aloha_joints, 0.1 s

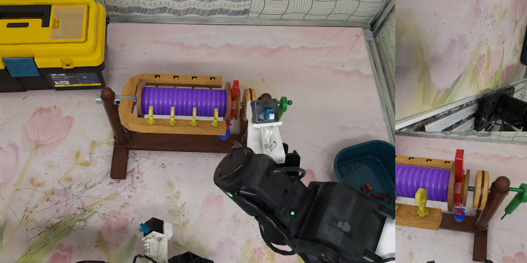R joints 59 65 72 -58 41 38, 236 -122 286, 79 8 -60, 10 -99 1, 34. L joints -86 78 31 6 -14 -98, 65 -47 76, 27 -70 -66, 22 -62 75, 52. Camera -3 -11 843, 43 -4 -90, -1 -100 4
[-1.506, 1.368, 0.536, 0.105, -0.250, -1.713, 0.59, 1.036, 1.137, 1.254, -1.008, 0.720, 0.666, 0.39]

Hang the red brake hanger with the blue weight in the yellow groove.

[-1.506, 1.368, 0.536, 0.105, -0.250, -1.713, 0.60, 1.118, 1.091, 1.181, -0.994, 0.833, 0.744, 0.39]
